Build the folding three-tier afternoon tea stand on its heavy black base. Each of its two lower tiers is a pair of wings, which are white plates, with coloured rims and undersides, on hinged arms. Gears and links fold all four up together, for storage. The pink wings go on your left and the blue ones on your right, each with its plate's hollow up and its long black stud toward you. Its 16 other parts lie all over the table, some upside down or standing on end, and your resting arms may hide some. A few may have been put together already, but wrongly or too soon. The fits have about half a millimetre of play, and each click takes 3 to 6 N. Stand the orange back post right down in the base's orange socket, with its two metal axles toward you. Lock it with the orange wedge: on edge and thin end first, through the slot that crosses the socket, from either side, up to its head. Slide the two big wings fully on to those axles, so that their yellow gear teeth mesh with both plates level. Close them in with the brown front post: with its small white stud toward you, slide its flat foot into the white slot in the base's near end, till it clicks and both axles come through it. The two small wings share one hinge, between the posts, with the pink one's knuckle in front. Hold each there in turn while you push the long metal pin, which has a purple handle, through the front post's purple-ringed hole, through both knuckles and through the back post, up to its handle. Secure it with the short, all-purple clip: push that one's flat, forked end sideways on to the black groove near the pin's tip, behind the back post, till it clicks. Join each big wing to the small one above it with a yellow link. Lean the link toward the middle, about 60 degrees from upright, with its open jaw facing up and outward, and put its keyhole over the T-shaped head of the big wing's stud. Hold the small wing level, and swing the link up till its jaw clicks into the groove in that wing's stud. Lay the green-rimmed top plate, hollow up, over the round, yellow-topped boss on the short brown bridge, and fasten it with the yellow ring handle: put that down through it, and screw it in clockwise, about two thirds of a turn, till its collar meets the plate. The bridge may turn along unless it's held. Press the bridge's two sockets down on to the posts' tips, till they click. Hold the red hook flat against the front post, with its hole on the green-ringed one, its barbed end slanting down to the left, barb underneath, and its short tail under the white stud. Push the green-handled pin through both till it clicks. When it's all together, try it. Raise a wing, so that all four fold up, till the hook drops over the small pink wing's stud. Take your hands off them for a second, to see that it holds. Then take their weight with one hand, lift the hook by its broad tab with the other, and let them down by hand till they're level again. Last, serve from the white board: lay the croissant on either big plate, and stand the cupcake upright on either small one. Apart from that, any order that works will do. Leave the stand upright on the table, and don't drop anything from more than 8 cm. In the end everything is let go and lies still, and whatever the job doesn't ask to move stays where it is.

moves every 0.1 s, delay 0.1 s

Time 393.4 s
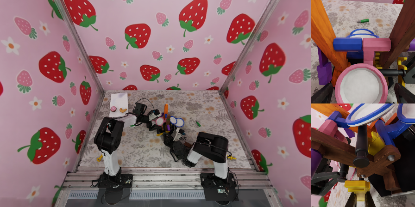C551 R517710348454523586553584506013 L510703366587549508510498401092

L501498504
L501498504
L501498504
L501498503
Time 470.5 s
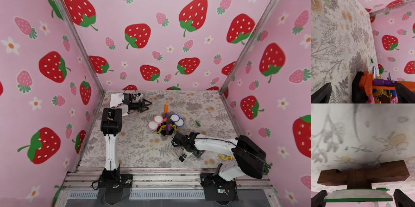C551 R566716326536586536431499572095 L490703404595524519528406479096

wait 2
R497491495
R494482492
R498474494499503500500
R502468499500506502500
R519470504500513505500
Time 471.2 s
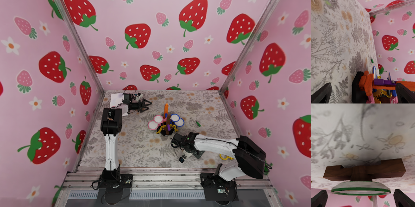C551 R565712325537586535430501572095 L490703404595524519528406479096

R533474506498518506500
R529482505498515505500
R527487500498515506500
R526491498497515507500
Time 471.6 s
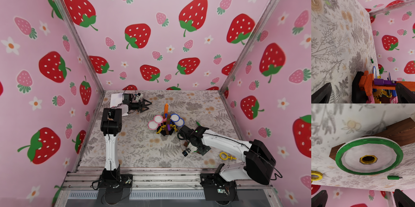C551 R574706327539588529444497583095 L490703404595524519528406479096

R533494496498520509477
R537497492497521509477
R536502487496520509487
R534503487496520510500
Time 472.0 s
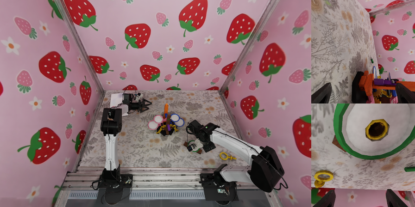C551 R585705327537591520465494593073 L490703404595524519528406479096

R533504487497520510500
R532504488497519510500
R531505488497519510500
R530506488498519511500
